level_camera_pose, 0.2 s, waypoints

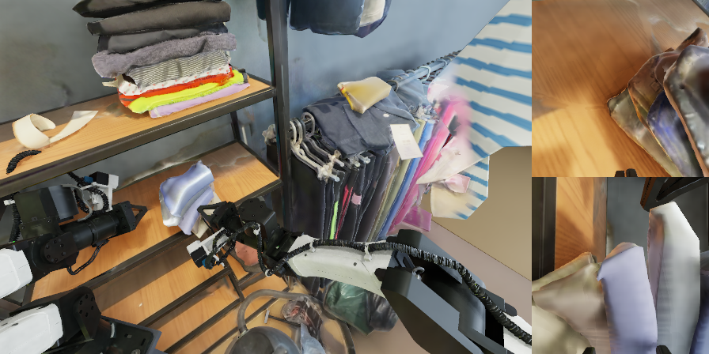R -205 421 341, -88 3 48, -3 -100 2, 35. L -365 393 345, 19 54 82, 95 -32 -1, 2. Camera 477, -7 67 74, 99 11 0
R449605335412503548497400502035 L409598336519554582595468499002

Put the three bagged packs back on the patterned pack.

R457604331412502548498400501035 L409598336519554582595468498001
